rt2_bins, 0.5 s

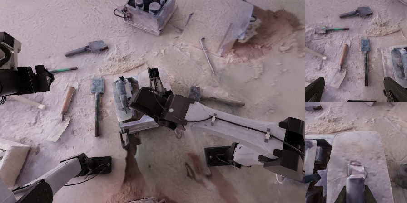R 261 0 192, 63 5 -77, 12 -99 3, 26. L 278 360 348, 49 1 -87, 3 -100 1, 92. Camera 60 26 773, 28 -2 -96, -7 -100 0

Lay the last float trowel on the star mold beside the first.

0 128 126 132 131 125 126 84 128 128 128 128 128 128 0
